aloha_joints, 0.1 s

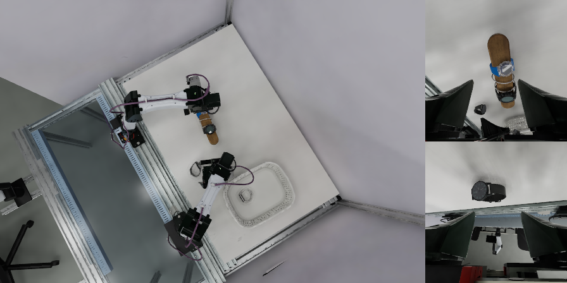R joints 32 107 75 -63 -18 55, 207 -85 75, -24 20 -95, -41 -91 -9, 85. L joints -21 112 103 -82 -19 -93, 356 192 152, 12 30 -95, 95 -32 3, 83. Camera 246 -106 1397, 7 10 -99, 86 -51 1
[-0.372, 1.962, 1.806, -1.424, -0.333, -1.624, 0.98, 0.551, 1.875, 1.302, -1.106, -0.308, 0.955, 1.00]

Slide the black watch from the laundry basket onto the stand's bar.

[-0.298, 1.999, 1.818, -1.417, -0.276, -1.635, 1.00, 0.566, 1.909, 1.318, -1.089, -0.352, 0.976, 1.00]
